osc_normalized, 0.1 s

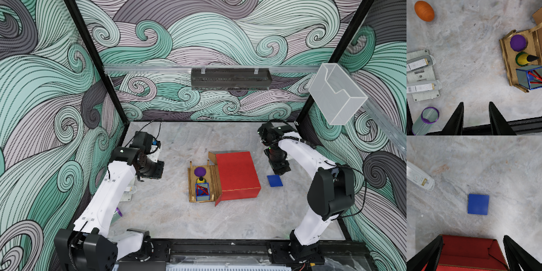R 324 -267 150, 8 -30 -95, -98 -18 -3, 83. L 259 270 201, 34 -5 -94, -14 -99 0, 34. Camera -122 68 884, 65 1 -76, 1 -100 0

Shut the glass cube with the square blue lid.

[-0.004, 0.000, -0.129, 0.000, 0.000, 0.000, -0.79, 0.000, 0.000, 0.000, 0.000, 0.000, 0.000, 0.26]
